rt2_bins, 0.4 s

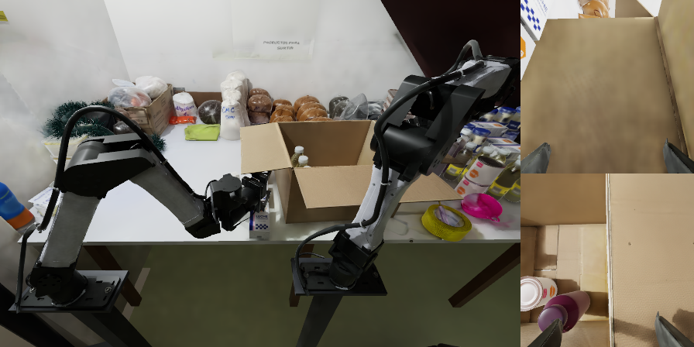R 257 -576 255, 58 1 -81, 1 -100 -1, 73. L 247 -162 132, 77 -63 -2, 1 -2 100, 92. Camera -271 -99 557, 79 -6 -60, -6 -100 1

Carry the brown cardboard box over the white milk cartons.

0 128 128 127 127 127 127 54 129 126 128 128 128 128 0
